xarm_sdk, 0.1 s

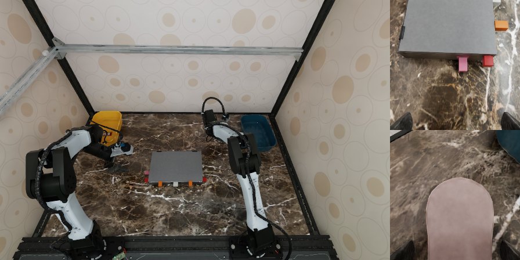R 563 -225 27, 52 -39 -76, -59 -81 1, 87. L 330 240 101, 3 -66 -75, -100 -4 0, 85. Camera -129 -50 875, 65 -2 -76, -1 -100 2
right.set_servo_cartesian([563.2, -224.6, 26.8, 179.5, -40.7, -36.0])
right.set_gripper_position(801)
left.set_servo_cartesian([330.3, 239.8, 100.6, 179.8, -41.5, -87.5])
left.set_gripper_position(783)

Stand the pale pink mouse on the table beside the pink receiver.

right.set_gripper_position(447)
left.set_servo_cartesian([330.3, 239.8, 100.6, 179.7, -41.5, -87.4])
left.set_gripper_position(785)
